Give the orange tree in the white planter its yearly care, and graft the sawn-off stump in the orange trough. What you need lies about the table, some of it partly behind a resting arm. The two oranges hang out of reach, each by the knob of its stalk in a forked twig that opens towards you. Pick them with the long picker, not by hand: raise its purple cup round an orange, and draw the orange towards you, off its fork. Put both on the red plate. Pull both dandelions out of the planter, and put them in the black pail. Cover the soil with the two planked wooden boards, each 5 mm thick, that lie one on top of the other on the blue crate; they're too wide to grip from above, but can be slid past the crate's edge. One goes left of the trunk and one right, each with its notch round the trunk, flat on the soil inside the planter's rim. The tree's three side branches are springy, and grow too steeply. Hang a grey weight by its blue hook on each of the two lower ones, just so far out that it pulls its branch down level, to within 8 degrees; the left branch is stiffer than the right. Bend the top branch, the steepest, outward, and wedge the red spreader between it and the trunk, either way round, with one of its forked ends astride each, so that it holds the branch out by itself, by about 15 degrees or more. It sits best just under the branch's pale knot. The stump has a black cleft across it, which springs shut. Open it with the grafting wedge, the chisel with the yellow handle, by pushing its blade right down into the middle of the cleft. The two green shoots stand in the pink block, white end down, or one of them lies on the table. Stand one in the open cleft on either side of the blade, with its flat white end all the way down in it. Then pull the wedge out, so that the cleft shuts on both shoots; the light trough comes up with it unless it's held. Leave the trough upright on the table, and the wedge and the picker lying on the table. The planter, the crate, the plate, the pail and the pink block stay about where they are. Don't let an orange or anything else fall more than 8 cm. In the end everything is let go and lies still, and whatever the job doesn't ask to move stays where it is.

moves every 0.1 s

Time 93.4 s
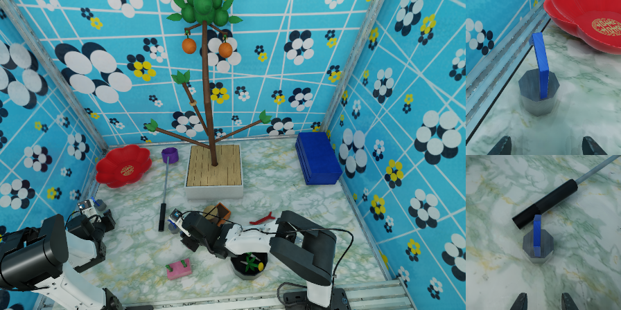C549 R449694329437565542553496585027 L362704352465546581591497541055

R486451500505500517500 L492488501504496505500
R486451500505500517500 L494491501503497503500
R487452500505500516500 L497495500502498502500
R487455500505499515500 L499497500
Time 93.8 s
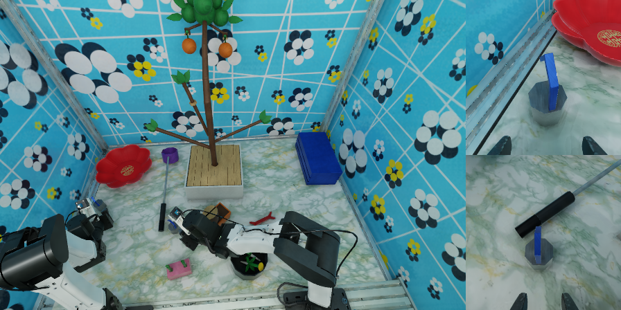C549 R448689330433560544554498584027 L360701353460542582590499544055

R489466499504499512500
R493481499502499507500 L501502499
R497495499 L501502498
R499502498 L501503498
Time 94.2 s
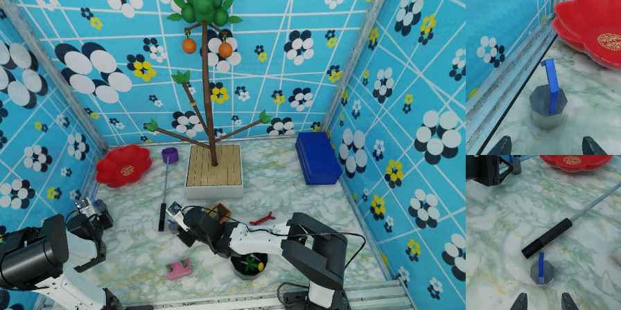C549 R446682331428553546554500584027 L360701353460541582590500544055

R500502499 L501503499
R500502499 L501502499
R500502499 L501502500
R500502499
R500502499
R500502499
R500502499
R500502499
R500502499
R500502499
R500502500
R501502500
R501502500
R501502500
R501502500
R495504504500501500500 L497503506
R489507508501502500500 L493505512
